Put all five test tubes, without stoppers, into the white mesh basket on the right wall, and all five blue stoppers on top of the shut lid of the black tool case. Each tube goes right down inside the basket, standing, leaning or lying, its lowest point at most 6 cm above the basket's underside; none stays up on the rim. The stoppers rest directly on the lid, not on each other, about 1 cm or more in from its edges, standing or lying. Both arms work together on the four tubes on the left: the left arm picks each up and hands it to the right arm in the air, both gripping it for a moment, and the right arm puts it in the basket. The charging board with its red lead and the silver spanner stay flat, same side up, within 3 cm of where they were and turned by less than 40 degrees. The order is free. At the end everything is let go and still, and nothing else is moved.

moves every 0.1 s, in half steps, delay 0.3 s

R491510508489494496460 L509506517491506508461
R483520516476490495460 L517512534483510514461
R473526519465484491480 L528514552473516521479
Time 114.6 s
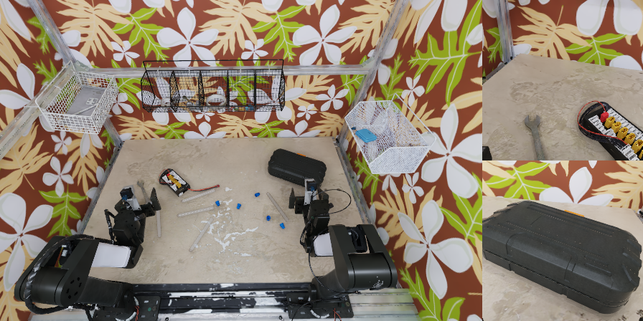C550 R561694374504520598600491498093 L406685369481513597598493520094

R468526517459478490500 L536516561469522526500
R461530503451474489500 L539522556461526530500
R455538488445472489500 L539532550457528531500
R453534469442470491500 L540532541457530531500
R453530456442468493500 L541530536455532530500
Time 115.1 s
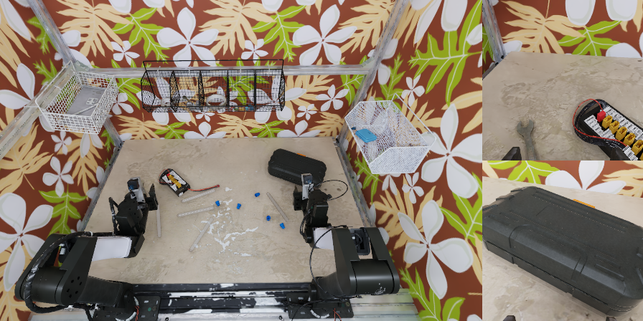C550 R559695378500533594599488504054 L409685376485521597599503515054

R456520438441468494500 L542528526455534530500
R457512428441468494500 L542522519456536528500
R457502414442468497500 L543518511456538526500
R458496404442468499500 L545516503456540526500
R465496403448472501500 L544510495457542524500
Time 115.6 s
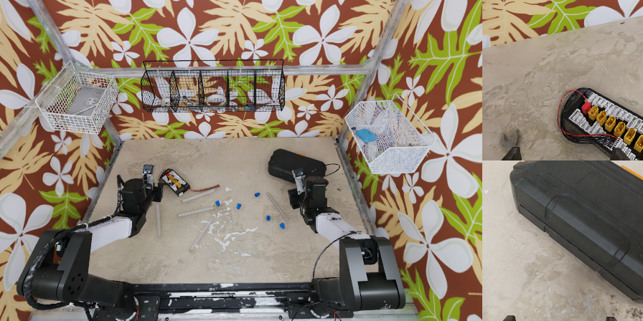C550 R553697375489559580597487523054 L415687385495541591598521496054

R469494409454474500500 L543506488458542523500
R475496419464480501500 L544500478458544521500
R477494430470482501500 L545496470459544519500
R482492450480486502500 L544490459457546516500
R485490468489490503500 L542486450458546514500
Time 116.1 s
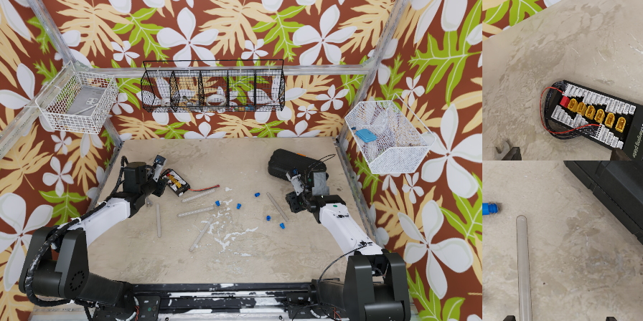C550 R548694363480578559592495538054 L421686387506561579590531469054

R487490479495492503500 L542480440459548512500
R488488486498492501500 L541476429457548510500
R488486490499494502500 L540470418458550508500
R488486492499494502500 L540464412457550504500
R488486492501494502500 L538460403458548502500
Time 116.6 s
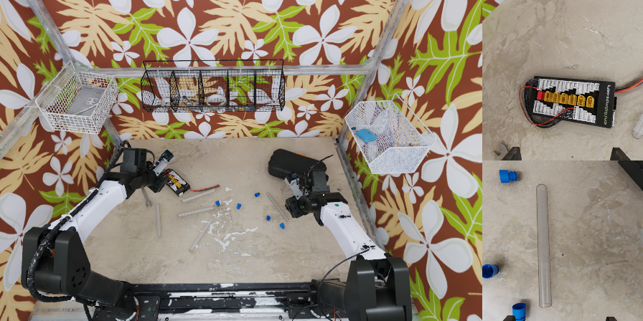C550 R547694357478584549591499542054 L427679382517577562576530442054

R490484493501494502500 L536460398458546500500
R489484495501494502500 L530470409465538498500
R489484495501494502500 L528472410468536496500
R490486493501494502500 L524472415470532495500
R489484495501494502500 L523468424475530494500
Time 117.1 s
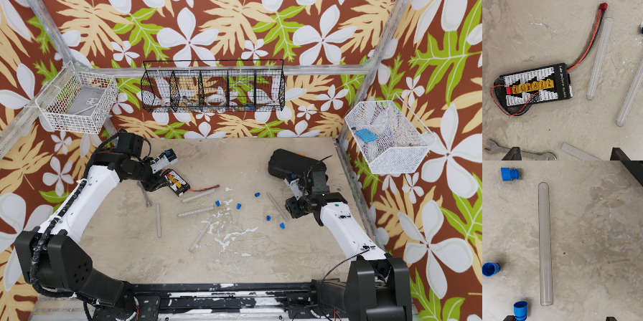C550 R547694357478584549590499543054 L431668370527587541557519420054

R490486493501494502500 L523468432477526493500
R490486493501494502500 L519478445481520492500
R489484495501494502500 L519484451481518492500
R490486493501494502500 L520486456483516493500
R490486493501494502500 L520484462483514493500
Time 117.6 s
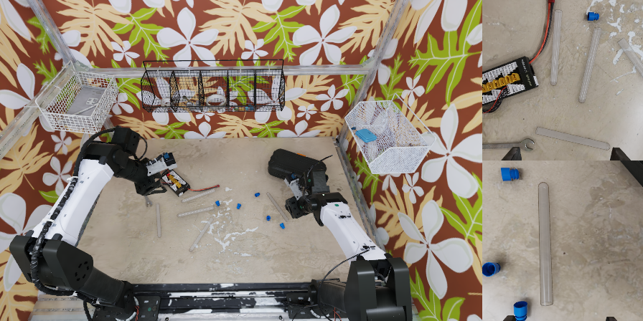C550 R547694357478584549590499543054 L433662359533591525544508411054

R489486495501494502500 L519484464486514491500
R490486493501494502500 L519484466486512491500
R490486493501494502500 L518486468488512492500
R489486495501494502500 L513486479494508494500
R489486495501494502500 L508488488499504496500
